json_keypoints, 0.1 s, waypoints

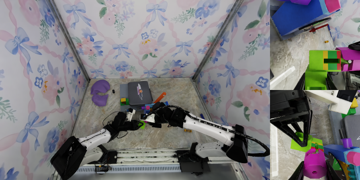R 195 -12 180, 29 50 -81, 96 -9 28, 37. L 188 42 124, 25 -87 -42, -31 -48 82, 30. Camera -116 85 900, 62 -1 -78, -1 -100 0
{"right": {"points": [160.0, -72.4, 277.6, 167.4, -9.3, 171.9, 221.7, -14.6, 187.8]}, "left": {"points": [157.6, 147.0, 174.5, 180.0, 30.3, 144.5, 195.4, 54.4, 103.6]}}

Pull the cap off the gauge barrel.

{"right": {"points": [154.8, -83.5, 292.5, 170.0, -22.8, 187.8, 211.9, -27.2, 200.5]}, "left": {"points": [156.9, 150.5, 170.0, 185.2, 39.6, 129.5, 195.4, 59.2, 99.8]}}
